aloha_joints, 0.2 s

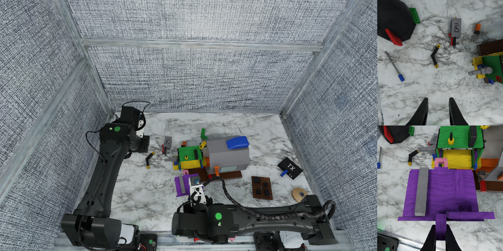R joints 88 98 85 -58 43 71, 126 64 199, 69 21 -69, 21 -97 -9, 12. L joints -5 83 91 -74 0 0, 316 272 255, 40 -4 -91, -10 -99 0, 27. Camera -92 98 900, 63 -3 -78, -1 -100 3
[-0.086, 1.443, 1.585, -1.296, 0.005, 0.002, 0.29, 1.543, 1.704, 1.484, -1.018, 0.751, 1.234, 0.13]

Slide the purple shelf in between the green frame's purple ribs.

[-0.086, 1.443, 1.585, -1.296, 0.005, 0.002, 0.30, 1.534, 1.773, 1.406, -0.969, 0.783, 1.300, 0.00]
